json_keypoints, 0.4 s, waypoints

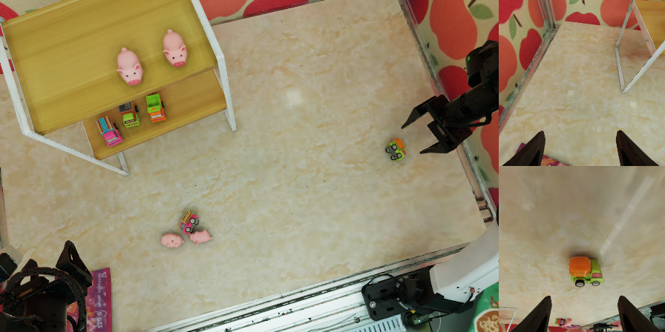R 321 -421 71, -10 36 -93, -96 -27 0, 67. L 278 352 182, 81 14 -57, 18 -98 0, 70. Camera 235 -2 769, 18 -5 -98, -27 -96 0
{"right": {"points": [333.1, -463.8, 182.7, 363.3, -408.7, 71.6, 279.2, -432.5, 71.3]}, "left": {"points": [181.1, 334.9, 250.3, 286.1, 308.0, 182.0, 270.3, 396.3, 181.9]}}

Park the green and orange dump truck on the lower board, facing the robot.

{"right": {"points": [324.0, -446.2, 132.7, 356.3, -392.7, 21.3, 271.1, -412.7, 21.3]}, "left": {"points": [181.1, 335.0, 250.4, 286.1, 308.2, 182.1, 270.4, 396.4, 182.0]}}
